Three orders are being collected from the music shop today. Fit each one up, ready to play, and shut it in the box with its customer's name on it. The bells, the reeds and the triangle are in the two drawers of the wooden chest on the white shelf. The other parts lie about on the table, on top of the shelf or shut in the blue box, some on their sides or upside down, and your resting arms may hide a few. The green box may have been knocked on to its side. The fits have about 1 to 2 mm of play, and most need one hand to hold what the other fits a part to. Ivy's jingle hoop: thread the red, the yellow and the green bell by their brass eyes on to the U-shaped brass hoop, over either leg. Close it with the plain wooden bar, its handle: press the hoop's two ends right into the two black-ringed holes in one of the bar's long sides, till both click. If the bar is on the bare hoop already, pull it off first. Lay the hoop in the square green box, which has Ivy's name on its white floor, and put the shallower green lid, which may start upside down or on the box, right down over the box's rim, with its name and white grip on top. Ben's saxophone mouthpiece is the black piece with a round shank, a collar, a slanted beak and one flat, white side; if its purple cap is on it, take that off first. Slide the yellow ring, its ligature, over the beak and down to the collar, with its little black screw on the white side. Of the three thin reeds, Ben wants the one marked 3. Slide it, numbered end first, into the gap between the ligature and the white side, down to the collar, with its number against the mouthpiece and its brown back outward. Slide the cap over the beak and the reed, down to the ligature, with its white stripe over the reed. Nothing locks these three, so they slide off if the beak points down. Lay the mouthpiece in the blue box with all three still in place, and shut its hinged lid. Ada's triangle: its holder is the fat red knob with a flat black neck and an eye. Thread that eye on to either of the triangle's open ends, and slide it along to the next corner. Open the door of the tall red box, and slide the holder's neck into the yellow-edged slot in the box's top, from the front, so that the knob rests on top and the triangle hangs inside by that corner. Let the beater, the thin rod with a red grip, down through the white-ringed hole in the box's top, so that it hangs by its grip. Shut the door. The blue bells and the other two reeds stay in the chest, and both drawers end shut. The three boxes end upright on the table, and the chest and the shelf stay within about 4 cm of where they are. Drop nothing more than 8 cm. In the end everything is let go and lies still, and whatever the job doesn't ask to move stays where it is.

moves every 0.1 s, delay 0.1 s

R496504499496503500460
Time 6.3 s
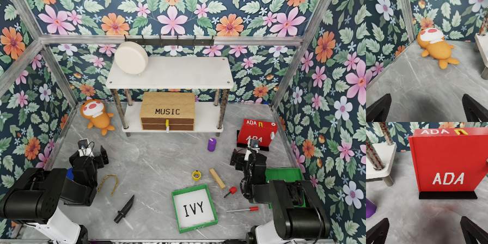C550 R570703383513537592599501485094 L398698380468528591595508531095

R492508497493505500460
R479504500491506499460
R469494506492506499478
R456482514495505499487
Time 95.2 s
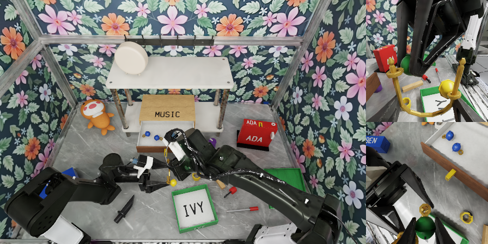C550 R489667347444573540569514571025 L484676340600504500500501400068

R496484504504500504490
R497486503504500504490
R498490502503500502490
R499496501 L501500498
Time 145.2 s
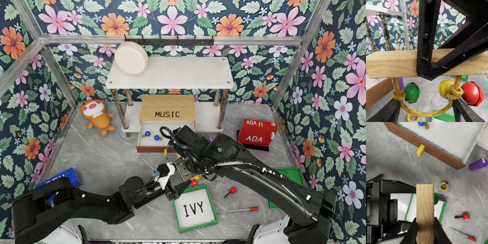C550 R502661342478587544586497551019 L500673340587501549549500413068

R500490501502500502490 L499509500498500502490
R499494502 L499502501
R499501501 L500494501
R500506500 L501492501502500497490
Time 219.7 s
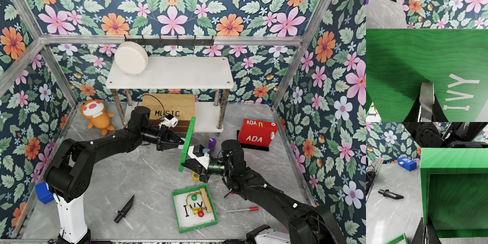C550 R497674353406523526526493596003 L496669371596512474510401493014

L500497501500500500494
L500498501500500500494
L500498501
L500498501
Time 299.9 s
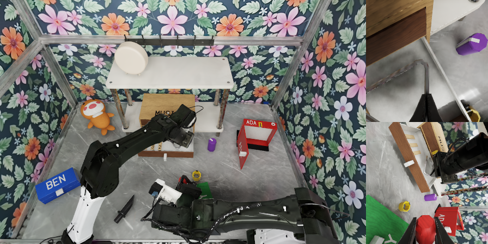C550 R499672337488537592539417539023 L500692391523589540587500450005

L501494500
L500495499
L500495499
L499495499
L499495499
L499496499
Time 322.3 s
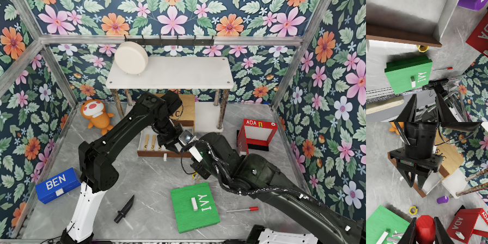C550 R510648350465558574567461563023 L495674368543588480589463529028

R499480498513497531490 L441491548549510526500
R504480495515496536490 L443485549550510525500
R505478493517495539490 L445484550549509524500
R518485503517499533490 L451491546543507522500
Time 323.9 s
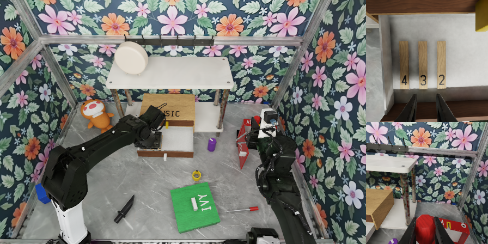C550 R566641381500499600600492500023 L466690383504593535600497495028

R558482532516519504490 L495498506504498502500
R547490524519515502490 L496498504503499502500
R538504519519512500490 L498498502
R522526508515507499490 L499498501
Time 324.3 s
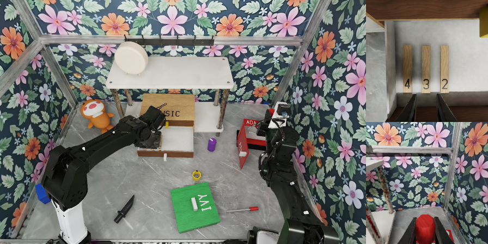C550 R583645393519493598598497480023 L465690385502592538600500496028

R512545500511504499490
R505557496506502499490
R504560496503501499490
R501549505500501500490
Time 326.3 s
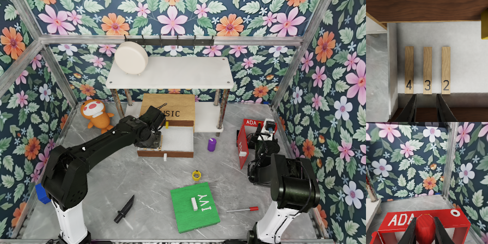C550 R586678403524495597597499476023 L464690385501592539600501496028

R499502499
R499502499
R500502499
R500502499
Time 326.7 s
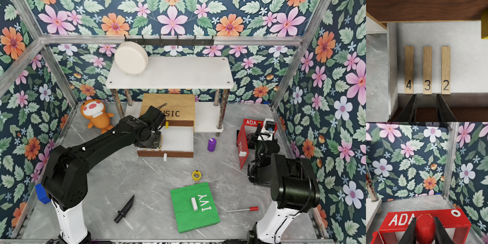C550 R586678403524495597597499476023 L464690385501592539600501496028

R500502499
R500502499
R500502499
hold
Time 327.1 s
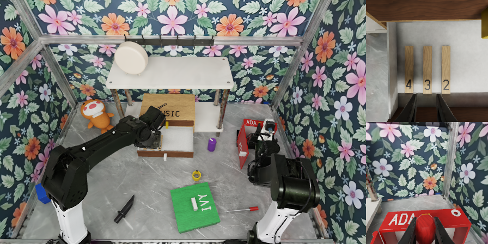C550 R586679403524495597597499476023 L464690385501592539600501496028

hold
hold
hold
hold
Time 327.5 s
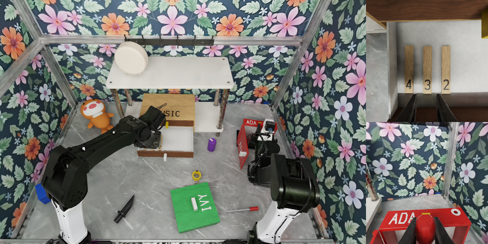C550 R586679403524495597597498476023 L464690385501592539600501496028

R502501504
R503502509499502500490
R503503513
R504501517
R505497518
R505495517
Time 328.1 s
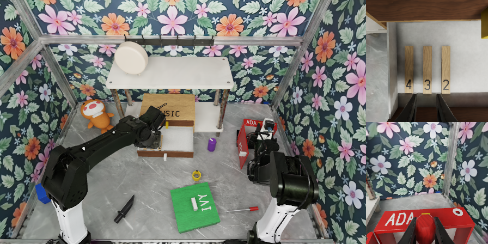C550 R587681405524497597597498476023 L464690385501592539600500496028

R504495513
R504496512
R503497512501501500490
R503497513
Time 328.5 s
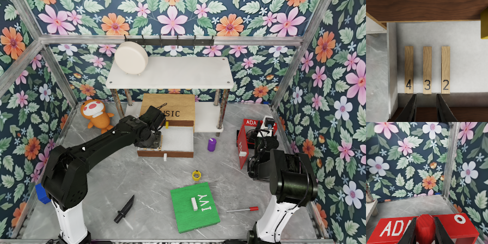C550 R588680408525496597597498475023 L464690385501592539600500496028

R502500511
R502501509
R502502507
R501498507
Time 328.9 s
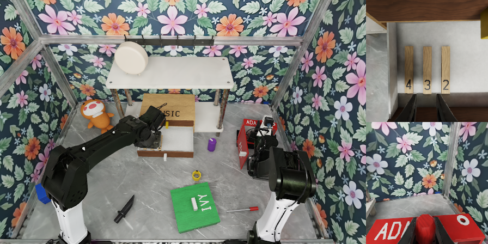C550 R588682410525497597597498475023 L464690385501592539600500496028

R501497506
R501497506
R501497506
R501497506
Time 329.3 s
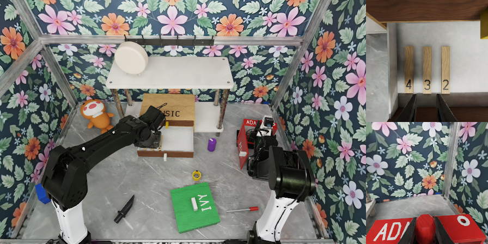C550 R588682410525496597597498475023 L464690385501592539600500496028

R501497506
R501498504
R500499502
hold
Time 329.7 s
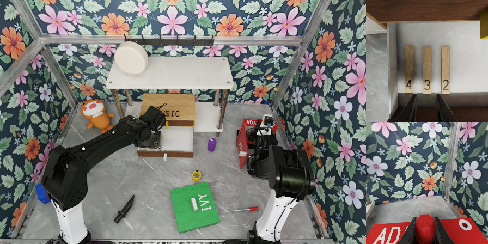C550 R588681411525495597597498475023 L464690385501592539600500496028

hold
R500500501499500500517
R500500500499500500517
R500500500499500500513
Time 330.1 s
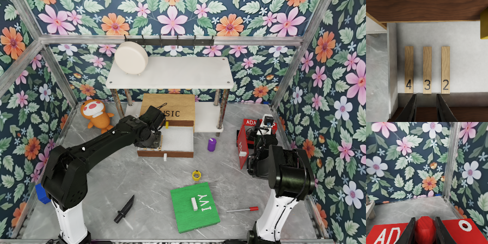C550 R588681411525495597597498475032 L464690385501592539600500496028

hold
hold
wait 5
L502506505501500499500
L504511510502500498500
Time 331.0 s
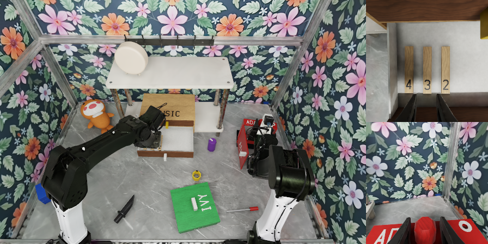C550 R588681411525496597597498475039 L464690385501592539600500496028

L504517512
L503522512
L501527509
L499532505497500502500
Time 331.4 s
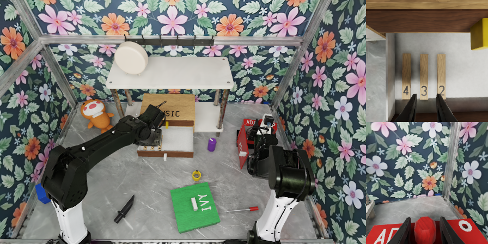C550 R588681411525496597597498475039 L466689388504590543600497496028

L499534503496500502500
L498535502495500503500
L498532502496500502500
L497532501495500503500
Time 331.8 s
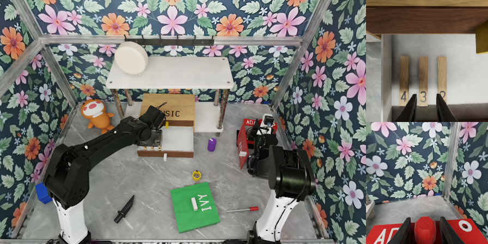C550 R588681411525496597597498475039 L466692389504590543600497496028

L496532499495500503500
L496531499495500503500
L496528498495500503500
L497526499496500502500
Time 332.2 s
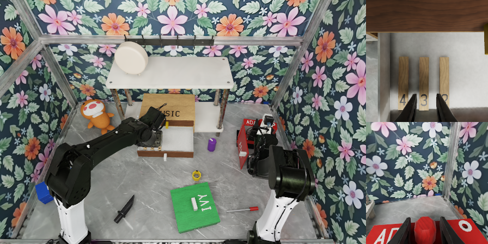C550 R588681411525496597597498475039 L466694389504591542600498496028

L497525498496500502500
L497525498496500502500
L497524498496500502500
L498521499496500502500
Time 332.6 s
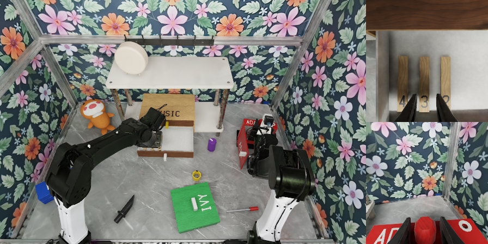C550 R588681411525496597597498475039 L465696389503591541600498496028

L499513499
L500504500
L500503499
L500502499
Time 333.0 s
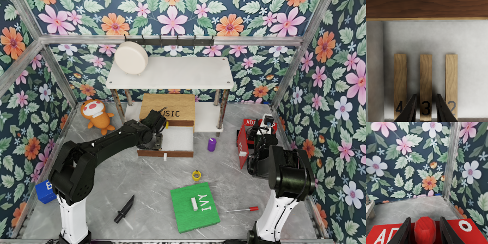C550 R588681411525496597597498475039 L465699389502592540600499496028

L500502499
L500502499
L500502499
L500502499
L500502499
L500502499
L500502499
L500502499
L500502499
L500502499
L500502499
L500502499
L500501499499500500495
L500501499499500500495
L500500499500500500492
L501500498499500500492
L501500498499500500492
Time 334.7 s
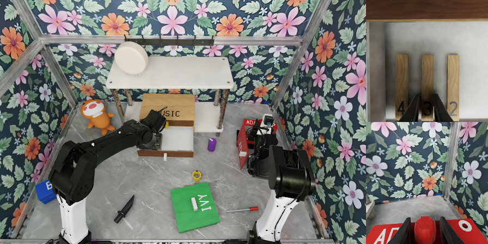C550 R588681411525496597597498475039 L464699390501592540600500497020

L501500498499501500492
L502500498499501500494
L501500498499501500494
L502500498499501500495
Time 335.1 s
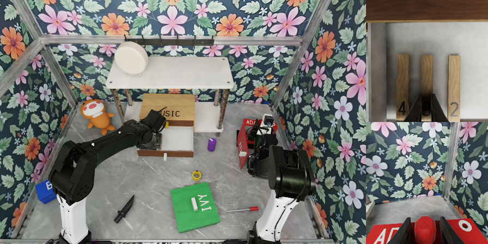C550 R588681411525496597597498475039 L464699390501592540600500497014

L501500498499500500495
L501500498499500500506
hold
R499500494498500500500 L497494493497500501500
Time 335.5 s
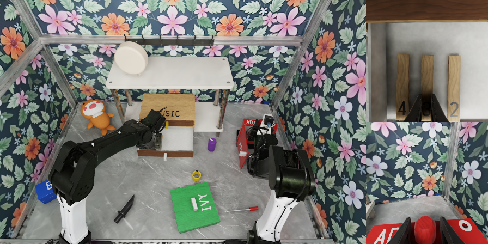C550 R588681411525496597597498475039 L464699390501592540600500497014

R498501488495500501500 L494488487494500503500
R495505475488501505500 L495471487494503503500
R494507466483502509500 L498454491496506503500
R493509449476506519500 L501441493503518500500
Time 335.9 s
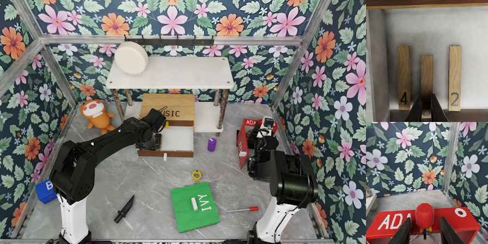C550 R587683405525504597597498475039 L464697387500594533600502495014

R495514437469511529500 L502436491508530497500
R498518432468518532500 L494451477509541497500
R500526430468523532500 L488457470510547496500
R498537433467526531500 L483467465510550496500
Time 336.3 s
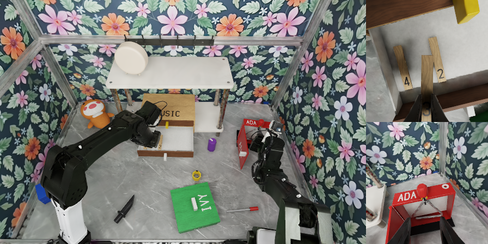C550 R584678387529528592593514466039 L464687381511595529595499467014

R497536434468528529500 L484473465510551496500
R495530435470528528500 L486476466511551496500
R494525434472528528500 L486477465512551496500
R492522435472528528500 L487484470514550496500
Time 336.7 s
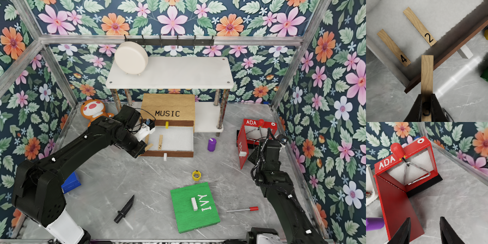C550 R580686368534561572577526442039 L455684370526594520570496429014

R489520436472527528500 L488492475516549496500
R488519438472526528500 L491515484516546496500
R486519438473525528500 L494533490516542497500
R486519441473525528500 L496546495514537498500
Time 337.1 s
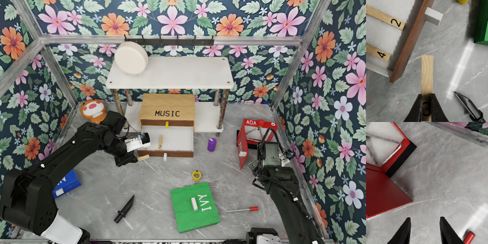C550 R576691351529584546554526420039 L449689361536593510533497406014

R487519444474526527500 L498552501513532498500
R490525449475528522500 L499547505510523498500
R491532453476528518500 L499541506508515498500
R494537461479523513500 L501526509508508497500
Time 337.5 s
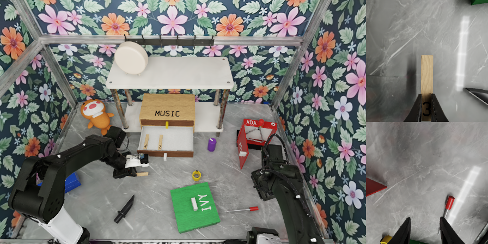C550 R572697336515597521528516405039 L446709357538593499506496400014

R496541466481519509500 L502518510508503497500
R498533475486511505500 L502512507506501497500
R499525484490506503500 L502510503504500498500
R501514491494504502500 L502503503503500498500
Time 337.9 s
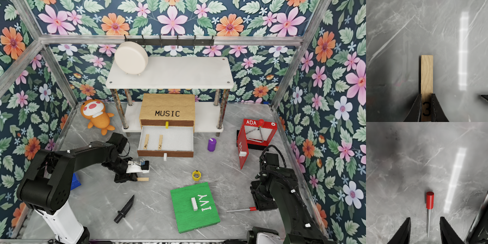C550 R571709326509600502512501401039 L445718356538592498502497400014

R501507494496503501500 L501500504503501499500
R501503495496503501500 L500500504503500499500
R500502494496502501500 L500500504503500500500
R500502492495502501500 L501500503503500500500
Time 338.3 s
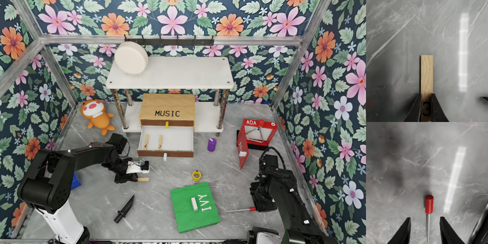C550 R571711326509600502511501401039 L445719356539592498502497400014

R500502492495502501500 L500500503503501500500
R500502492495502501500 L500500503503500500500
R500501494496502501500 L500500503503500500500
R500500496 L500500503
